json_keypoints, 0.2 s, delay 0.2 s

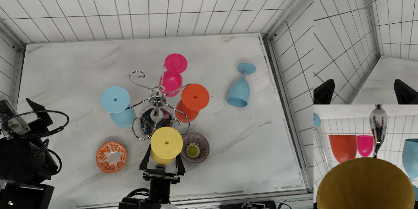R 223 -13 189, 98 -19 -8, 19 98 0, 80. L 329 365 325, 80 59 -13, 54 -80 -27, 92. Camera 162 26 802, 32 -5 -95, -8 -100 2
{"right": {"points": [106.0, 9.8, 199.0, 213.9, -61.9, 189.2, 232.9, 36.1, 189.4]}, "left": {"points": [232.5, 294.3, 340.5, 358.7, 320.1, 310.1, 298.5, 409.0, 340.5]}}

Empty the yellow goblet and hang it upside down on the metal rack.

{"right": {"points": [108.3, 10.9, 200.0, 216.3, -58.5, 190.0, 234.9, 33.2, 191.3]}, "left": {"points": [232.2, 294.3, 340.5, 358.6, 319.8, 310.0, 298.1, 409.2, 340.6]}}
